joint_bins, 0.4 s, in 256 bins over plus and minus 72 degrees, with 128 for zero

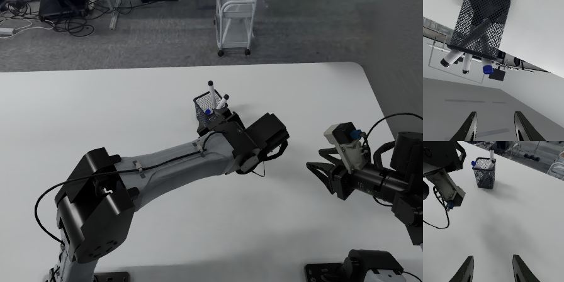R joints -4 42 35 -37 -35 -29, 234 -230 173, 63 53 -56, 64 -77 -1, 45. L joints -58 121 97 -48 -66 92, 366 9 158, 84 37 -39, -49 82 -28, 42. Camera -2 16 698, 49 -2 -87, -4 -100 0

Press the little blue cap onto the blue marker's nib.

128 128 128 128 128 128 126 125 126 126 123 127 122 116
